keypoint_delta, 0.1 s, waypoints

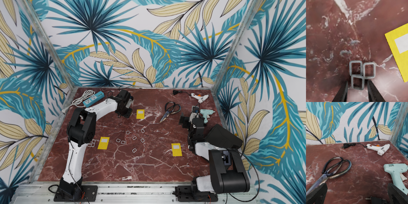R 245 749 512, 8 28 96, 100 2 -8, 92. L -162 866 590, 13 94 31, 92 1 -40, 30. Camera 882, 2 77 63, 100 -2 0

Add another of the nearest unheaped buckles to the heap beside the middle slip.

R500500500500500500500499500 L500469499496499503504499500
